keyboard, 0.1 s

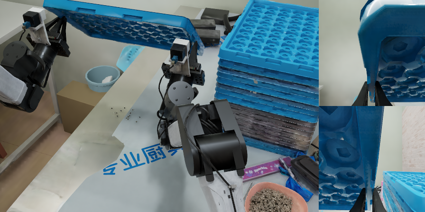R 84 445 823, 29 -53 80, 94 0 -35, 12. L -264 420 918, 30 -45 84, 94 0 -33, 12. Camera 727, 0 61 79, 100 0 0

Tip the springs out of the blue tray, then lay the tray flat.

R> x12 L> f1 x12
